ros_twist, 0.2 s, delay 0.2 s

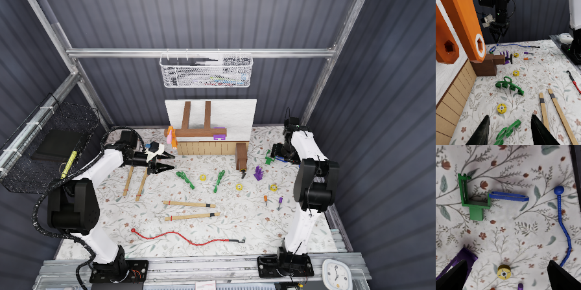R 421 -375 107, 20 -8 -98, -36 -93 1, 85. L 349 124 210, 5 -95 -29, -100 -2 -9, 41. Camera -131 -53 891, 64 -2 -77, -2 -100 0

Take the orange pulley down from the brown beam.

right_twist: {linear: {x: 0.000, y: 0.000, z: 0.000}, angular: {x: 0.00, y: 0.00, z: 0.00}}
right_gripper: {position: 0.084}
left_twist: {linear: {x: 0.065, y: -0.003, z: 0.154}, angular: {x: -0.02, y: -0.03, z: 0.00}}
left_gripper: {position: 0.041}
